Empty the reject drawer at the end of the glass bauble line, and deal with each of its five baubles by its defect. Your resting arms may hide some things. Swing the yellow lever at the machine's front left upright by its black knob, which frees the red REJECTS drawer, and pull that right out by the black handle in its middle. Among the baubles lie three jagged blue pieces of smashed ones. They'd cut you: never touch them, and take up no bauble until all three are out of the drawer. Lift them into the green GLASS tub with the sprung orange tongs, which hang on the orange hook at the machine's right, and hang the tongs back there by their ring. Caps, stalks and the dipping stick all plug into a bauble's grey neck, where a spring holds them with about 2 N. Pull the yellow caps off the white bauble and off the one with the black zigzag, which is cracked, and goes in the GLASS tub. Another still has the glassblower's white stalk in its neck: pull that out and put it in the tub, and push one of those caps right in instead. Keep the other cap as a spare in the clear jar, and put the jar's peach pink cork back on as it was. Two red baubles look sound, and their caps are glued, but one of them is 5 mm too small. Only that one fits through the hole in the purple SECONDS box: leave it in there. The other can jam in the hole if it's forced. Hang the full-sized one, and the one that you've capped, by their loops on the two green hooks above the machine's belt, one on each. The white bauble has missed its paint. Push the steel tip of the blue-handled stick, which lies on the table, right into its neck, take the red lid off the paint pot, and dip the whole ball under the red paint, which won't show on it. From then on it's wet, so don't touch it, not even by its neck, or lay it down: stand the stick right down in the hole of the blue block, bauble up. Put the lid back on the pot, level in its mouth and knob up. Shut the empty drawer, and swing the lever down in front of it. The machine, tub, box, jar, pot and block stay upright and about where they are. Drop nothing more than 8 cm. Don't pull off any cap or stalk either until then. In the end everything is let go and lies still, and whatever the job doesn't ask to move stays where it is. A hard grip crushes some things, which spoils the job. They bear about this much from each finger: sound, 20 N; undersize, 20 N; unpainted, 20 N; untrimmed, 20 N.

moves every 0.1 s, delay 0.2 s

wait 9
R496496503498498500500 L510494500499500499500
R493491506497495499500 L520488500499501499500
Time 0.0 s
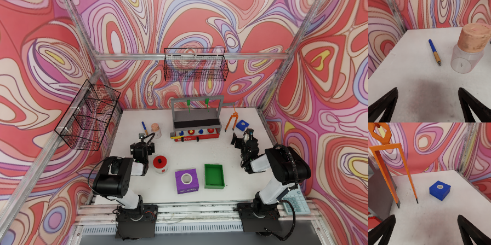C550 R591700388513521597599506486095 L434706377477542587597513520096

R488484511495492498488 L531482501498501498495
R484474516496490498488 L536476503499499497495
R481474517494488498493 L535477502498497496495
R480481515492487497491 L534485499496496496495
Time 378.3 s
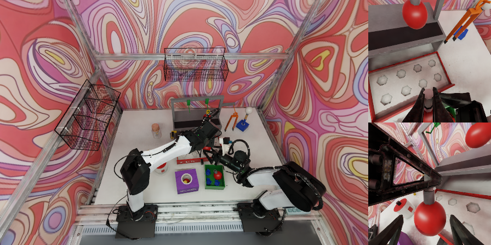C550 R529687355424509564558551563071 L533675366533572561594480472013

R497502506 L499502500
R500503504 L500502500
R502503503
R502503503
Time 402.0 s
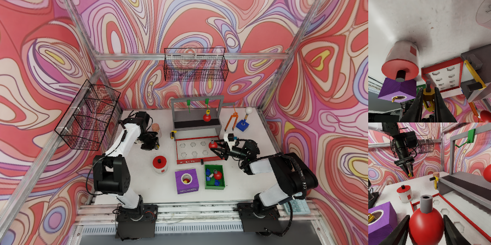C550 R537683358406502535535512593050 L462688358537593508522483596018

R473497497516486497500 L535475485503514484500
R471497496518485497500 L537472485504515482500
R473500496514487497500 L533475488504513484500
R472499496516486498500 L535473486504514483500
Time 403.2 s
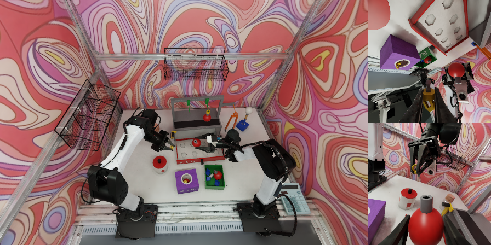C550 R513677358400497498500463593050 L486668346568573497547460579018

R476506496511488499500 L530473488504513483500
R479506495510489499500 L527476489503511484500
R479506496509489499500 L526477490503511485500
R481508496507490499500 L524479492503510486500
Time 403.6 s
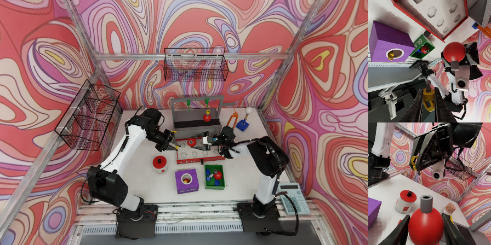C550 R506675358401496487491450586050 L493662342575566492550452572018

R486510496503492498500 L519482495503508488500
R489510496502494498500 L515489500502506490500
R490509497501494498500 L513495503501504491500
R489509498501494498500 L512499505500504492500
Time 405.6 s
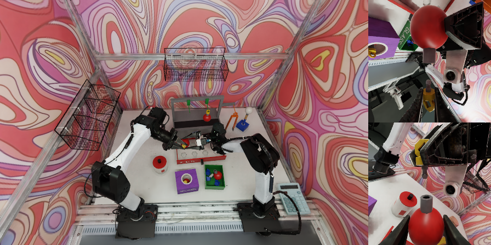C550 R498677357403498474481440578050 L501660343582555486550443565018

L499503503
L499504505
L499506508
L499505508
L499505509
L499504509
L500504508
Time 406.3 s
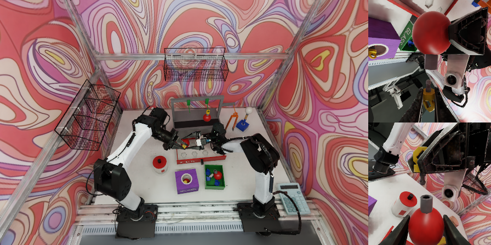C550 R498677357403498474481440578050 L501662344582556484550445567018

L499502507
L499500505
L498500504
L498500504
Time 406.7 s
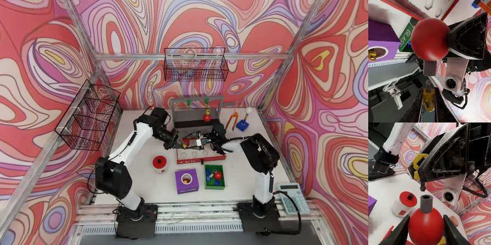C550 R498677357403498474481440578050 L502663345582556484550445567018

L498500504
L498500503
L498500503
L499499502
hold
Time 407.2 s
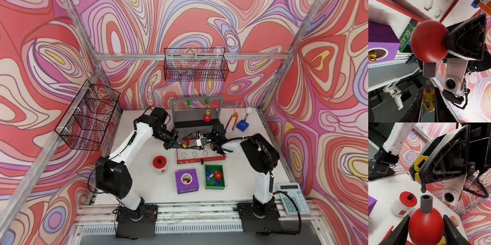C550 R498677357403498474481440578050 L501663346582556485550444566018

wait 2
L500499500
L500498499
L498499500500502499500
L496499502500503497500
L497499502499503497500
L498498500499502498500
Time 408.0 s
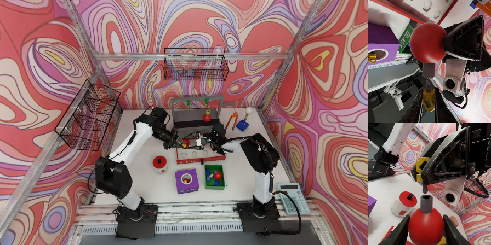C550 R498677357403498474481440578050 L501663347582555485550443565018

L500497497
L500496497
L500496497
L500496497
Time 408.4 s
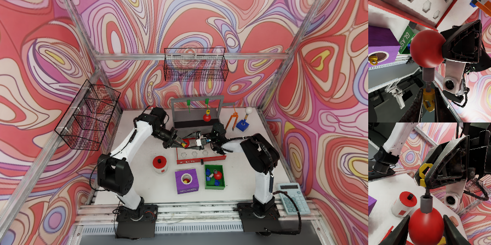C550 R498677357403498474481440578050 L500664348583554484551442564018

L500496498
L500497498
L500498499
hold
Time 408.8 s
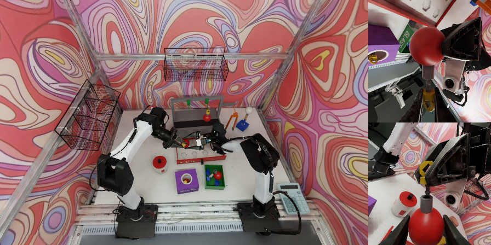C550 R498677357403498474481440578050 L500663347583554483551442564018

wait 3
L500501501
L500502501
L500504502
L501505503
L501506504
L501507505
L501507504
L501508504
L500508504
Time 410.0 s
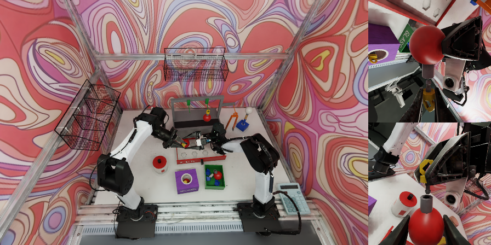C550 R498677357403498474481440578050 L500663347583554483551443564018

L499508503
L500508503
L502507502
L502507503
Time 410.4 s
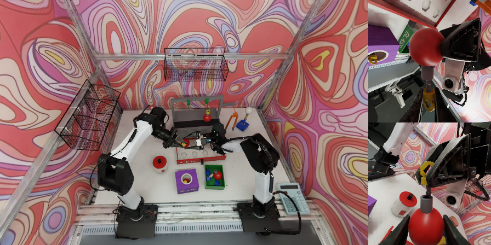C550 R498677357403498474481440578050 L500663348583553483550442564018

L501506503
L501507503
L501507502
L501507502
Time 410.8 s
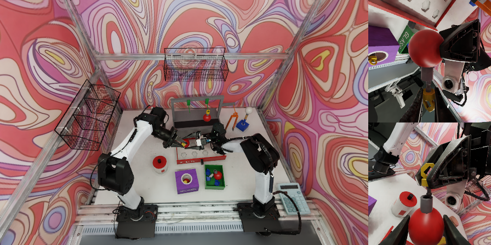C550 R498677357403498474481440578050 L500664348583553483550442564018

L501507503
L500507502
L500507502
L501507502
L500507502
L500506502
L500505502
L500503501
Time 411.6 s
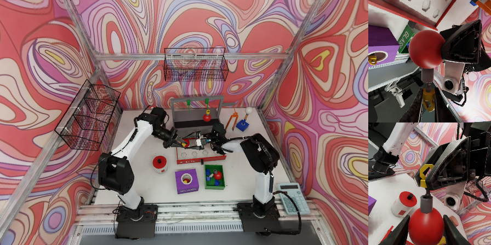C550 R498677357403498475481440578050 L501665348583553482550443565018

hold
hold
hold
hold
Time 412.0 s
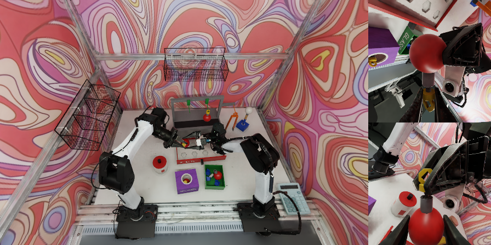C550 R498677357403498475481440578050 L501665349583553483550442565018

L500500502500498502500
L501499504500497504500
L500501504500497504500
L498502504500498503500
L498504503501498503500
L500505501
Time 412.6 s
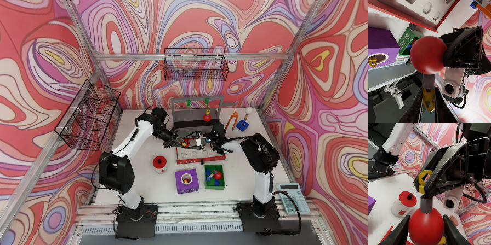C550 R498677357403498475481440578050 L501666349582554483550444566018

L502506502
L503505503
L502503504
L502501505
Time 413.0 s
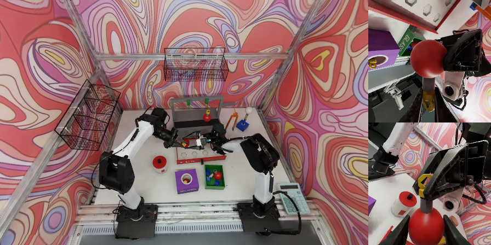C550 R498677357403498475481440578050 L501667350582554484550443566018

L500500505
L499500506
L498501506
L497502504
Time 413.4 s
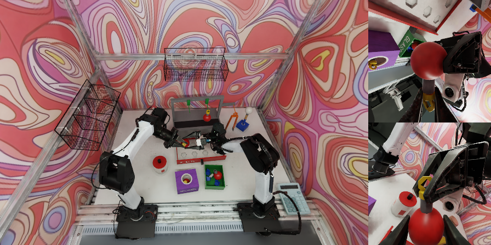C550 R498677357403498475481440578050 L501667350582555484550444566018

L498503502
L499504501
L500503502
L501503503
L501502504
L501502504
L501502503
L501502503
L501502504
L500502504
L500502504
L500502504
L500502503
R500499498 L500501503
R499499498 L500501502
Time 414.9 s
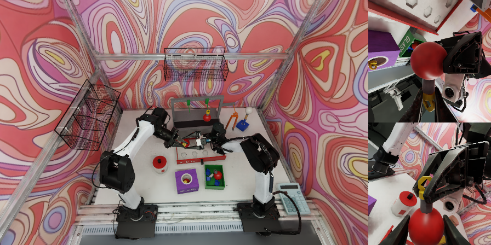C550 R499677357403498475481441578050 L501667350582555484550444566018

R499499498 L500501502
R499499498 L500501502
R499499498 L499501502
R499499498 L499501502
R499499498
R499499498
R499499498
R499499498 L500501501500500500523
R500499498 L500501501500500500523
L501498498499501498514
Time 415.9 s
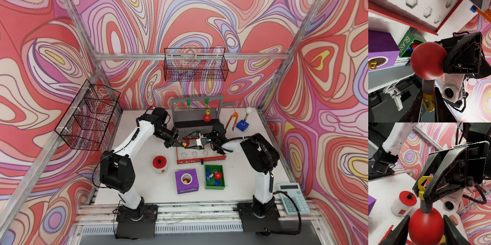C550 R499677357403498475481440578050 L501668351581556485551444566023

R503501507498503499500 L501492492498501497500
R503501507498503499500 L501491492498501497500
R502501507498503499500 L501491493498501497500
R502501506 L501492493498501497500
R501501504 L501492494499501497500
R501501504 L492486496
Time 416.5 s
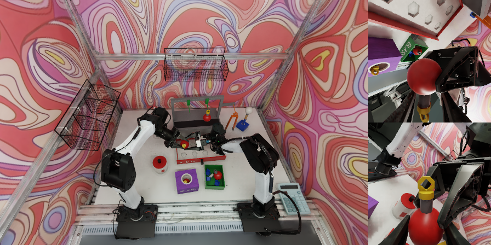C550 R498677355404498472479439577050 L501670353580558486551445566040

R501500503 L482481499
R501499505499504501500 L472473504503498498500
R501498506499507501500 L467472506505497498500
R501497506498509501500 L470475504504497499500
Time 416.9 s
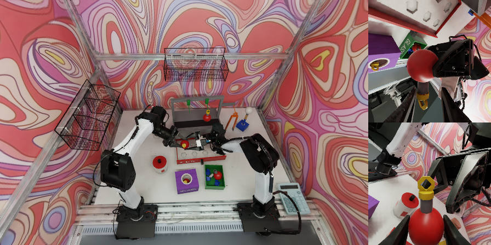C550 R498677356404498473479441578050 L498666353582556486550444566040

R502496508497513502500 L472473504507495499500
R503493510497517503500 L473470505510493498500
R502493511497518503500 L475471506510493498500
R502492514497521504500 L478472507510493498500
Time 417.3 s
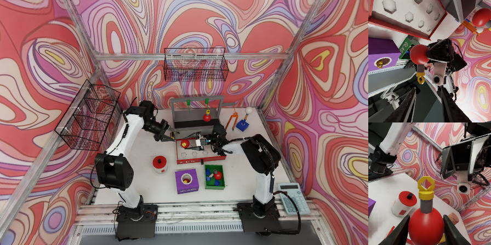C550 R499678357401498483487444582050 L487656357583556497544438565040

R503490517496524505500 L482476508509494499500
R503490518495527506500 L489487504506496499500
R502489517495528506500 L494494502503498500500
R502488518496528507500 L498498500
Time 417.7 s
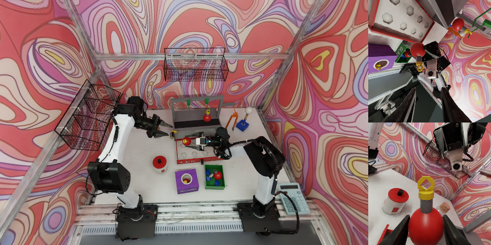C550 R501677362400496505507449586050 L481648359584554509538431561040

R503487519496529507500
R505487521495530508500
R506487520495530509500
R508487520495530510500
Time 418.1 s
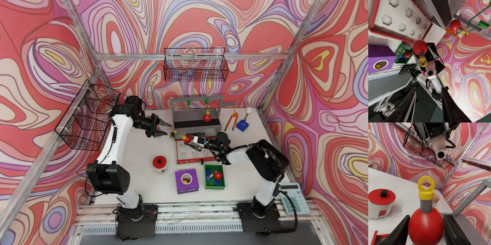C550 R501676366405495532531455584050 L481647359584554510538430561040

R509487520496530511500
R510486520496530512500
R511484519496530512500
R512484519496530513500
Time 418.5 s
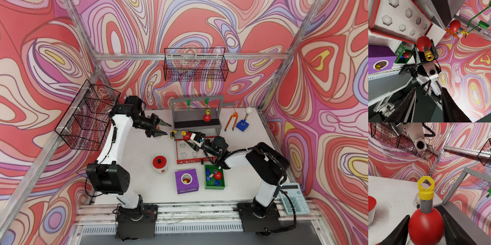C550 R502676370416494554552461576050 L480647359584554510538430561040

R513484519497530514500
R512483520497530514500
R511482520497530515500
R510486520497530515500
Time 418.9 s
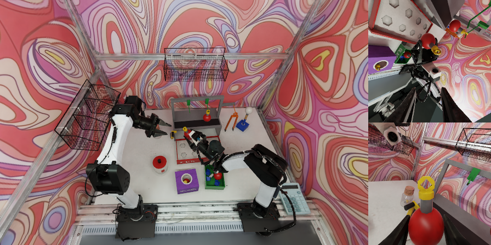C550 R504674375434492575573469561050 L480647359584554510538430561040

R510495519495529513500
R510501519494529512500
R511501517494529512500
R510501518495529513500
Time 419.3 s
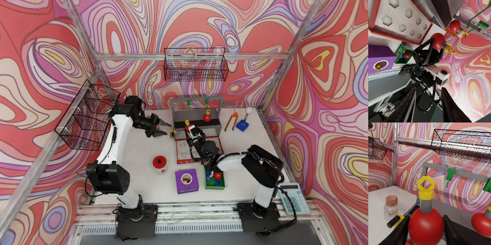C550 R506669381462487592592482536050 L480647359584554510538430561040

R509503517495527512500
R506506513496520509500
R504510510497513505500
R501511507498507503500
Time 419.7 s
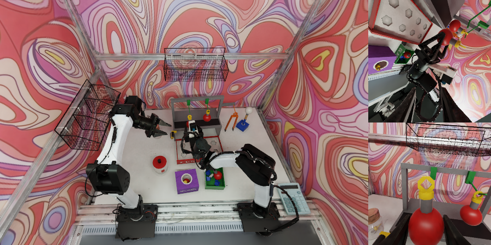C550 R508667386485488598599493514050 L480647359584554510538430561040

R497511508499504502500
R495510509500502502500
R494508510
R494508510500501502500
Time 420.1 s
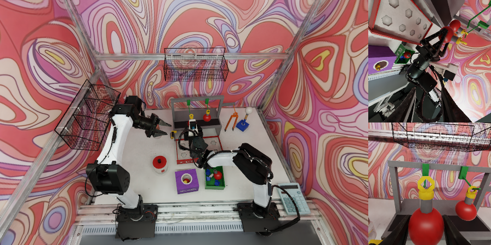C550 R510668388494490599600495505050 L480647359584554510538430561040

R496507509
R496505507
R495506504
R495506503
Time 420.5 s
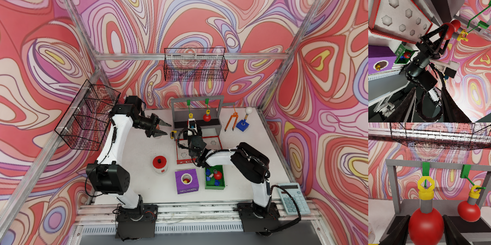C550 R509669390495490599600496504050 L480647359584554510538430561040

R495506503
R495506503
R496504502
R498500501
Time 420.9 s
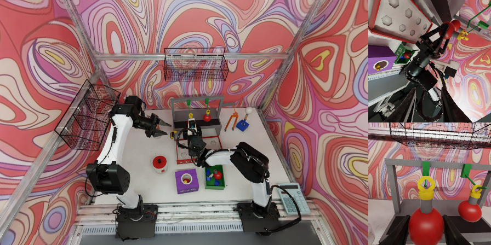C550 R509670390495491599600496504050 L480647359584554510538430561040

R499496500
R499495500
R500498499
R500500499
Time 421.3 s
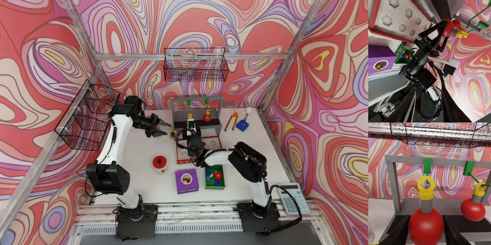C550 R508671391495490599600497504050 L480647359584554510538430561040

hold
hold
hold
R500502500
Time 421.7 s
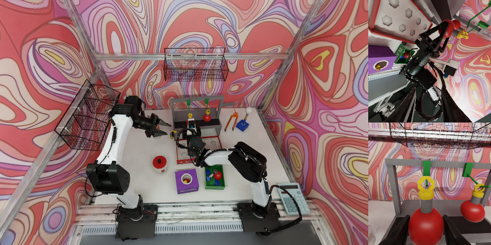C550 R508670391496490599600498504050 L480647359584554510538430561040

R500502500
R500504503
R501505505
R500505505
R501503507
R501502508
R500500507
R499498505
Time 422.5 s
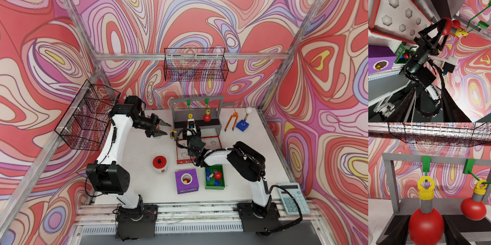C550 R509673392497491600600496503050 L480647359584554510538430561040

R498496503
R498495502
R498496502
R498496502
R498497501
R498497501
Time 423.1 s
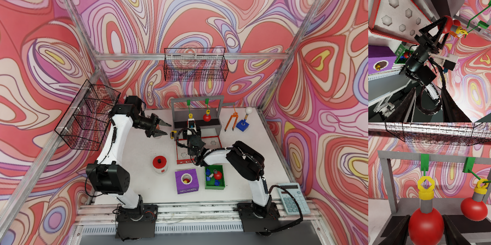C550 R509673393497491600600496503050 L480647359584554510538430561040

hold
hold
hold
hold
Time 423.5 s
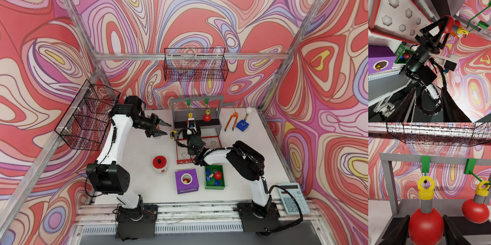C550 R509672393496490599600497504050 L480647359584554510538430561040

hold
R500501502
R500501504
R500501506
R500502506
R499504506
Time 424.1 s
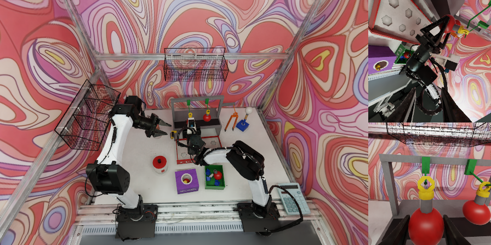C550 R509672394496490599600498504050 L480647359584554510538430561040

R498505506
R498505505
R498506505
R499506504
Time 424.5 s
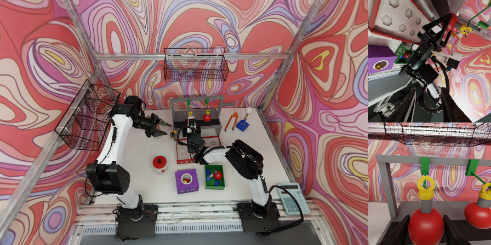C550 R508672396496489599600498504050 L480647359584554510538430561040

R499506505
R499506503
R499504502
R499504501
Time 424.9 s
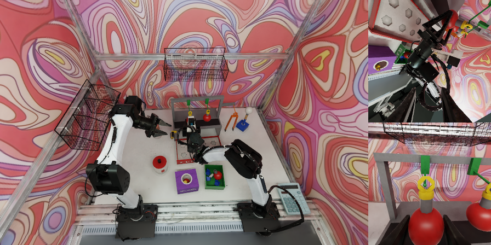C550 R508673398496489599600498504050 L480647359584554510538430561040

R499504500
R499504500
R500504500
R500504500
R500504500
R500503500
R500502500
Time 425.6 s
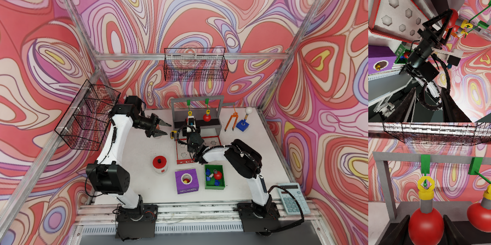C550 R508673398496490599600498504050 L480647359584554510538430561040

hold
hold
hold
R500502503
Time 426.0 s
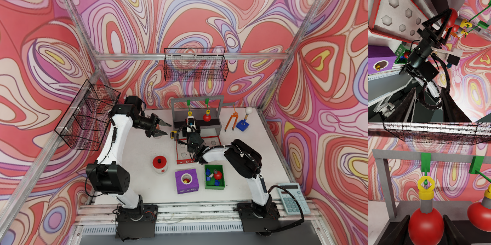C550 R508674398496490599600497504050 L480647359584554510538430561040

R499503505
R499502506
R499500507
R499500507
R499500505
R499499503
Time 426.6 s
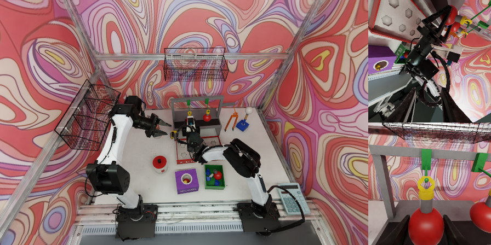C550 R508675400496490599600497504050 L480647359584554510538430561040

R500498501
hold
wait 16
R500500500500500500522 L500504502503500503500
R500500500500500500522 L500509503506501506500
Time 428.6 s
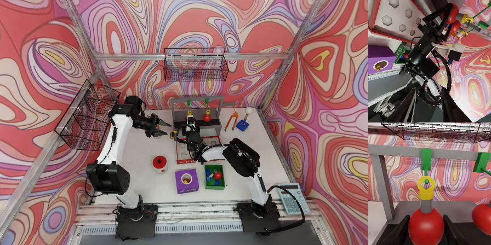C550 R508675401496490599600497504050 L480647359584554510538430561040

R500500500500500500513 L500516506512501511500
L500520509517502515500
R501502488 L501522512521502518500
R501503476 L501522516523502520500
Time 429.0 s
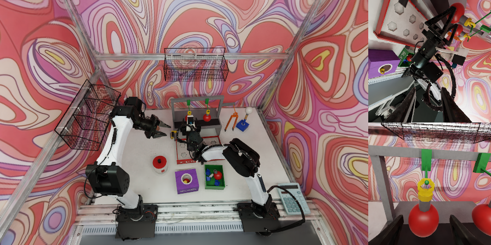C550 R508675401496490599600497504071 L479652359579560514543431558040

R506507463498500499500 L500521518523501519500
R509505453497500498500 L499519520523500518500
R512495455498500500500 L499515520521500515500
R522492462494499499500 L499515521522499515500
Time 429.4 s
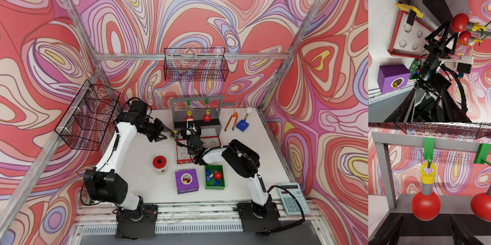C550 R508681395494494600600493506071 L480658360569570521556431546040

R531499468489498496500 L500516522524499515500
R528503477490499495500 L500511519521499512500
R527511479486497493500 L500510521523498513500
R527522479481496490500 L500510524526497513500
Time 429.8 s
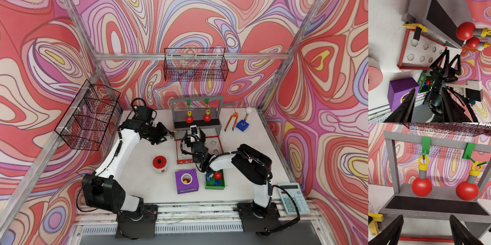C550 R515679383491502600599491509071 L480667362556576533567435535040

R533530475476495488500 L501516524528496515500
R535528474474495489500 L501516526530494515500
R536531474473496490500 L500513531532492514500
R535537472470496489500 L500510532534491512500
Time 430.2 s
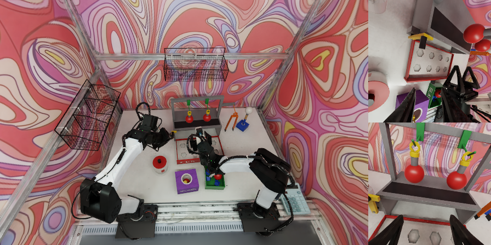C550 R523682377487519597598486516071 L480676363545576547576439525040

R536540471469498490495 L500506534535490511500
R537541470468499490495 L500503534535489510500
R536537470469500492495 L501495532532490507500
R534531470469501494495 L500490530529490505500
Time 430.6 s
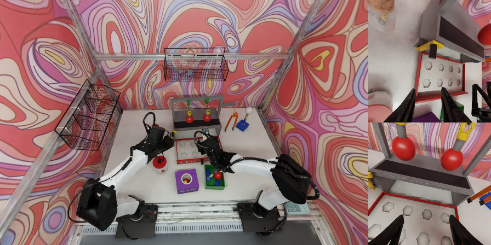C550 R532690371487545588596484523067 L480688366532568566583447516040

R531524471470502497495 L501485526522493502500
R530520471471503498495 L502485520516495501500
R530519471471504499495 L503484514511497500500
R530519470471505499495 L503488510508498500500
